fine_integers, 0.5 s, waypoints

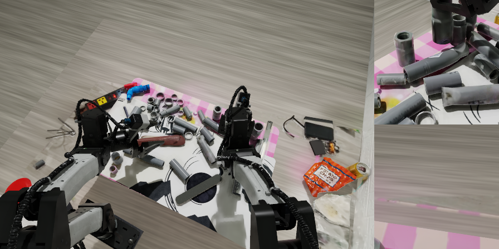R 489 18 114, 84 20 -51, 23 -97 0, 37. L 297 211 144, 71 -66 -26, -68 -73 -1, 65. Camera 57 -16 813, 41 21 -89, 45 -89 0
48931,1804,11393,-26151,-3009,-14973,3709,29737,21058,14406,20369,-8112,15750,6518

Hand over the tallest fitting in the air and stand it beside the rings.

43239,7129,17287,-21568,-10039,-12879,12,29778,21048,14428,20359,-8108,15711,6562
